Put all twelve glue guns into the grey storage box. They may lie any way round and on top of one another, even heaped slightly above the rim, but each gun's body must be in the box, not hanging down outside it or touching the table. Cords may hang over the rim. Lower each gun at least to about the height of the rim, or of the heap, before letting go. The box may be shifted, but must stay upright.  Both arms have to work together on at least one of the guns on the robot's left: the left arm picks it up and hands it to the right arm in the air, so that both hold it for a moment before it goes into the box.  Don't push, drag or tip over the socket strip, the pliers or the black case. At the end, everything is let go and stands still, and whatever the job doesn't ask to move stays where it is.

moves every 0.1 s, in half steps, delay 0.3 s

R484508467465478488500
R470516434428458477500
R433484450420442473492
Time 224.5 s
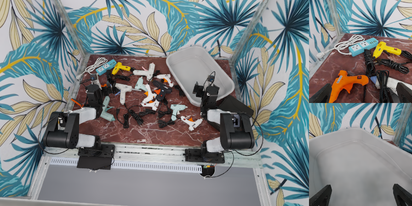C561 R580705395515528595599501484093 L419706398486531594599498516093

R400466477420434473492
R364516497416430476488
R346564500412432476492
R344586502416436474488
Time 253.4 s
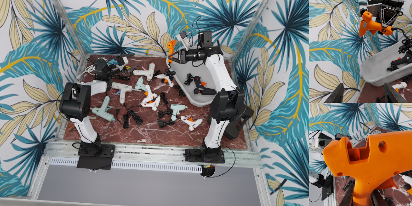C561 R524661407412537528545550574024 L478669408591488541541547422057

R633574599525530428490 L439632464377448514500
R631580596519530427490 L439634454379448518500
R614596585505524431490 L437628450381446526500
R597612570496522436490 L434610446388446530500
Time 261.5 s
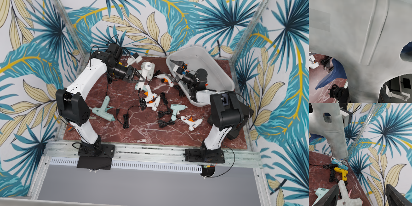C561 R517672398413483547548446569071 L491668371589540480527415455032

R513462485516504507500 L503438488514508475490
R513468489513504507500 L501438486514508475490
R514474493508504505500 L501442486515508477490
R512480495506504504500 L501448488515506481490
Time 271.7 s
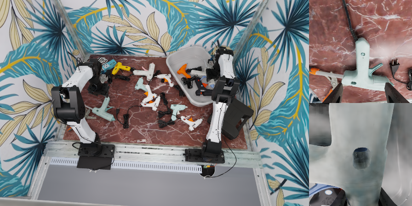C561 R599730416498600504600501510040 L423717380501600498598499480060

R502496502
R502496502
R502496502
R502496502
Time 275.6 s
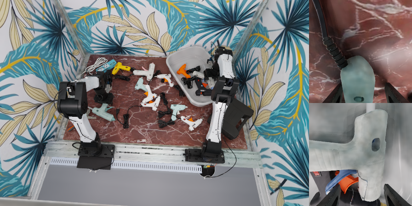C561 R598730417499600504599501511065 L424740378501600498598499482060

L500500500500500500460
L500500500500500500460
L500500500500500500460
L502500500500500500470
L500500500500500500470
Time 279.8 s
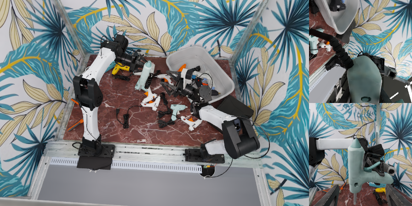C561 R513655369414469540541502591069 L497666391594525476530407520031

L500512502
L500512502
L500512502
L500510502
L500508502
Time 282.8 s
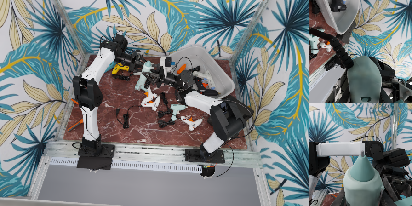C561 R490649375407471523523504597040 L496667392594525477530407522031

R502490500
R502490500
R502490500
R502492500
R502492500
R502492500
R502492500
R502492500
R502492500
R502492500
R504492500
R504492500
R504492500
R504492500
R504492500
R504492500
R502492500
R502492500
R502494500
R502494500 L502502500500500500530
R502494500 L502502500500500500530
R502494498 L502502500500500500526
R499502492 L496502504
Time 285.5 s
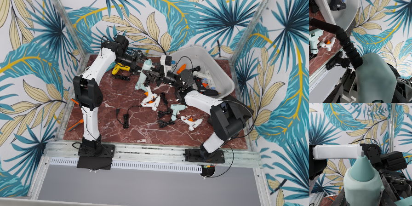C561 R490647376408469526526503597040 L497667391594526476531407520060

R608576523472536476490 L377510546521474521500
R632578555464548468490 L350514564536470530500
R634566589457556463490 L359534578555480544500
R627570608449558459490 L377554586566490556500
R618576616439554456490 L394580595567500568495
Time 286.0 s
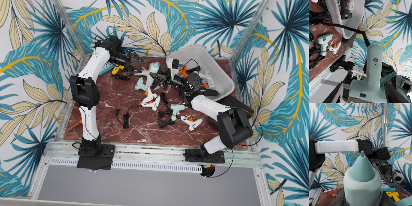C561 R499651375409474533533506594040 L488670396594529483533408522060

R618574618437552454490 L398610601561504576495
R622576612431550453490 L393618609557506580495
R621588608427548453490 L383612614560506584500
R623604602419544451490 L378602618558508586500
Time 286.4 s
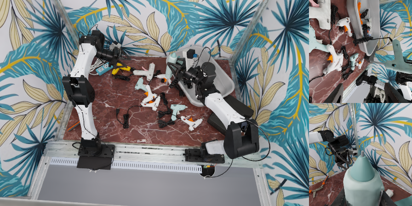C561 R524650392424496565565511575040 L466678411583555507556417498057

R627610594415542454490 L378594620556510588500
R618616590415538456490 L382592620548512587495
R610620585417536459490 L385592616542512585495
R578656559420528465490 L401580603533510574500
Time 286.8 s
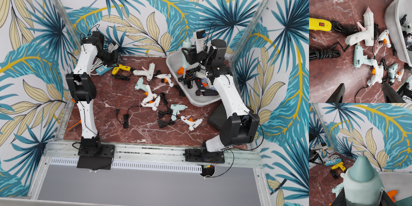C561 R544649412447526581585510552040 L451697425557580520582447479055

R554686532420522471490 L418566592526508560500
R528720494416516478490 L444530568521506541500
R511728477418514479490 L465504544516504525500
R500724466422510479490 L480486525513502513500
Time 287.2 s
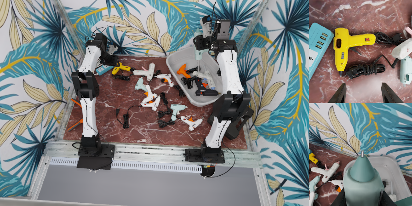C561 R561656430473555579595504531040 L437714439526592529593484467050

R496714464426508479490 L487480521513500507500
R494718464427508481490 L491484517510500505500
R496716464428508479490 L493484516508498503500
R494690466439506482490 L495486512506498504500
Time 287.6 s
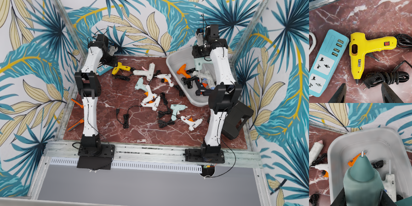C561 R564682431486579560597500523040 L432718444515593533593497464050

R490664471447506485490 L497486510506500502500
R492612468459504493490 L498496504
R496574466468504496490
R497552458472504498490
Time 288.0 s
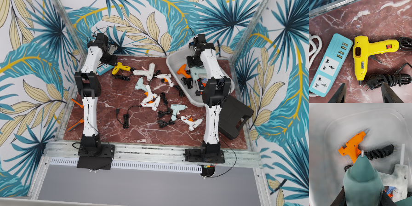C561 R564709432496592539598495521040 L432717446514592536593500464050

R497544460476504498490
R499548458474504498490
R497550456474504500490 L500502496
R497550458474502500490
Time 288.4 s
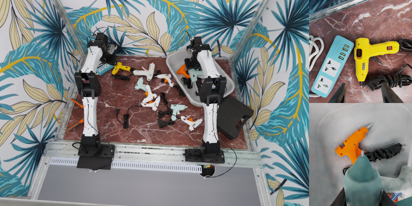C561 R563714433498594535598494521040 L432716447513592537593501464050

R497544462476502500490
R498536468480502499490 L500494500
R499520478488500501490 L500492500
R499502490 L500492500
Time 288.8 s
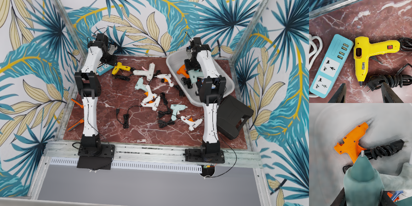C561 R563717431499595530598494521040 L431717446513592536593500464050

R500496498 L500492500
R500494500 L500494500
R500492502 L500494500
R500490502 L500494500
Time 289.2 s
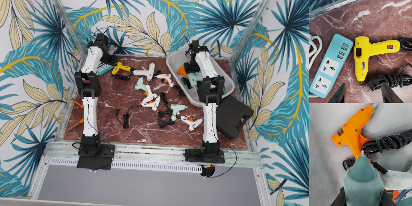C561 R563721427500597523598495520040 L431717446513592536593500464050

R500490504 L500492502
R500490504 L500492502
R500490504 L500492502
R500490504 L500492502
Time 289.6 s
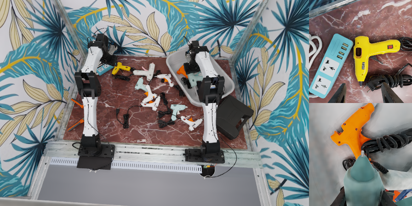C561 R563722427500597522598495520040 L431718446513592536593500464050

R500490504 L500492502
R500490504 L500492502
R500490502 L500492502
R498490502 L500494500
R498490502
R498492502
R500492502
R500494502
hold
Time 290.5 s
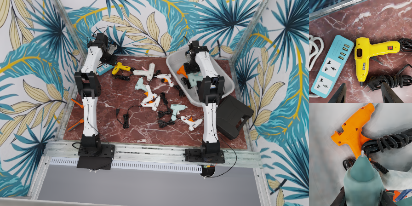C561 R563722427500597523598496520040 L431717447513592537593501464050

hold
hold
hold
R502502500500500498527
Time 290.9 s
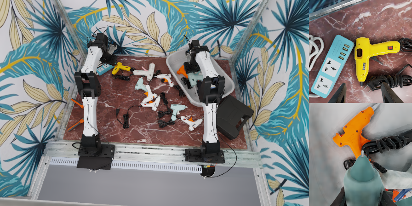C561 R563720428499597524598496520040 L431717447513592537593501464050

R502502500500500498527
R502502500500500500524
R502506498 L500504498
R500514498 L500504498
R500516496 L500504498
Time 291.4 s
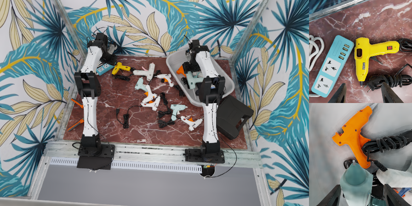C561 R563719428499597525598496520065 L431716447514592537593501464050

R500514498
R501482488498502500500 L500504498
R501446482
R480402477508504503500
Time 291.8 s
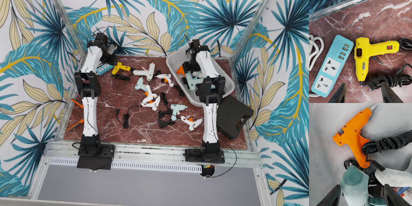C561 R563719428499597525598496520065 L431716446514592537593501464050

R461358481520506505500
R418376465518504507500
R377408454513502507500
R352464442501500508493
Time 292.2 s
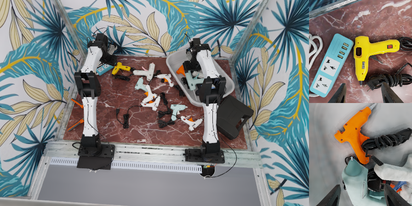C561 R562714426499597526598496520065 L431717446514592536593500464050

R351512436488502507493
R360534439486504505492
R366530447488508503500
R366532451492508503495
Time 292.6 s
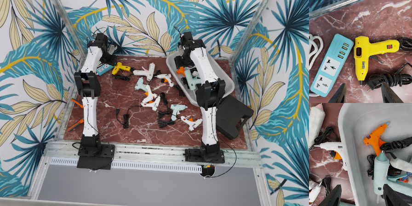C561 R542698419494594534597498524061 L431717446514592536593500464050

R363538455494508502500
R367556457494506502500
R371568460494504500500
R398566471496504500500
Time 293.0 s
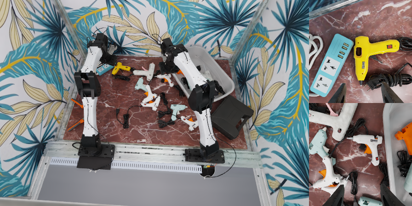C561 R521699411490595530596502527054 L431717446514592536593500464050

R420558479496504498500
R456540497500506498500
R481526509500508498500
R497518512502508498500
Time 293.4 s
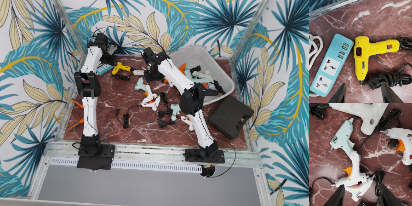C561 R498707401488596526595504531053 L431717446514592536593500464050

R499516512502508498500
R501520508500506496500
R500520506500506496500
R500520506
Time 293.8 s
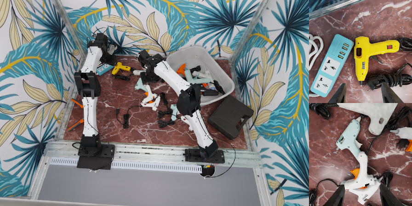C561 R494709400487596527595505530053 L431717446514592536593500464050

R498516504
R498508504
hold
R496494502
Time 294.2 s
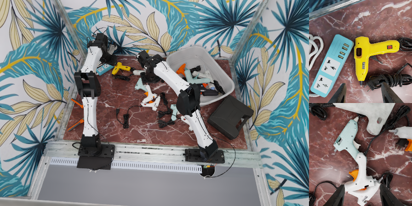C561 R494710401489596527596503528053 L431717446514592536593500464050

R498494500
hold
hold
hold
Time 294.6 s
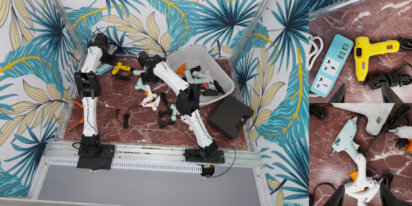C561 R494711401490596527596503527053 L431717446514592536593500464050

hold
R496526506496496498500
R491552515494492496500
R489580521492492495500
R491596521489492493500
R497588512490494495500
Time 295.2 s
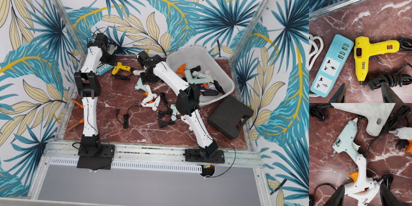C561 R494712402489596527596503527053 L431717446514592536593500464050

R497570510492496497500
R498552506494496498500
R502552502492496499500
R502540502494496498500
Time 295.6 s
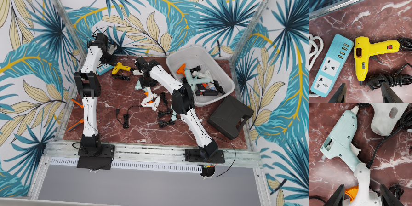C561 R492727403494597522596500530053 L431717446514592536593500464050

R504528500494498498500
R506522498494498500500
R506516498
R506514498
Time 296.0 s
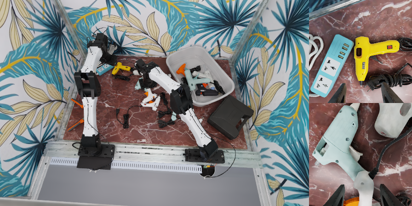C561 R491732404494598521595499530053 L431717446514592536593500464050

R506510496
R504510496
R502508496
R500506496
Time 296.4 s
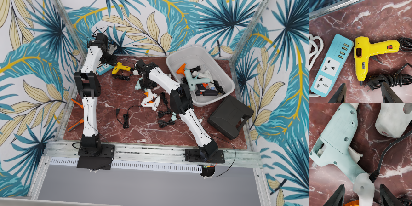C561 R492733404494598520595499530053 L431717446514592536593500464050

R500504496
R500504498
R502504498
hold
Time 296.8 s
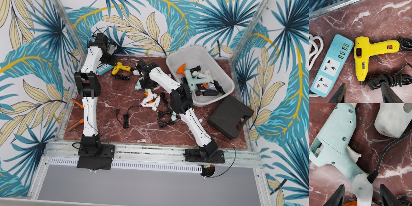C561 R492733404494598519595500531053 L431717446514592536593500464050

hold
hold
hold
hold
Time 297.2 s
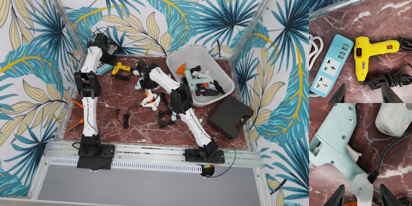C561 R492734404494598518595500531053 L431717446514592536593500464050

R500500502500500500460
R500500500500500500460
R498498500500500500466
R498498500500500500472
R500498502500500500472
